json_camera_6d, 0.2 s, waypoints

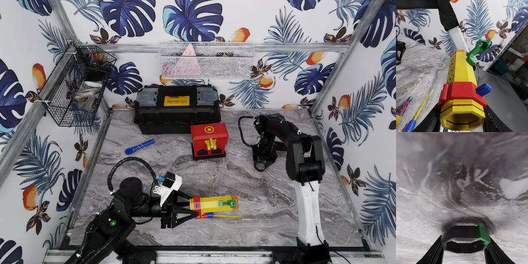R 288 153 1009, -2 81 58, 100 7 -6, 48. L -15 221 643, 99 6 10, 7 42 -90, 48. Camera 900, 0 -63 -78
{"right": {"position": [0.288, 0.153, 1.009], "rotation": [0.090, -0.578, 0.811, 0.996, 0.070, -0.061], "gripper": 0.048}, "left": {"position": [-0.015, 0.221, 0.643], "rotation": [0.093, -0.904, -0.417, 0.067, 0.424, -0.903], "gripper": 0.048}}

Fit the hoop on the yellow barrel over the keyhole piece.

{"right": {"position": [0.257, 0.102, 0.961], "rotation": [-0.172, -0.731, 0.661, 0.970, -0.011, 0.241], "gripper": 0.005}, "left": {"position": [-0.015, 0.222, 0.644], "rotation": [0.095, -0.902, -0.421, 0.065, 0.428, -0.901], "gripper": 0.038}}
